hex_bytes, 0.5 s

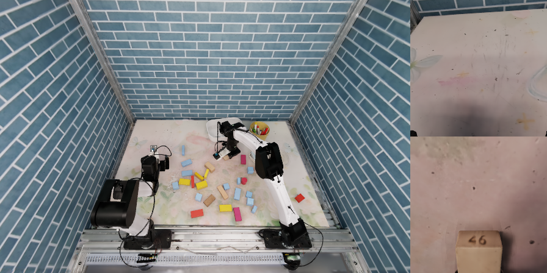R 154 870 565, 1 100 0, -51 0 86, 24. L -259 787 502, -13 40 91, 99 11 10, 94. Camera 884, 1 77 64, 100 -1 0

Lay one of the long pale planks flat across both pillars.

7CD7B25077E27F8866E18800800800800800800000
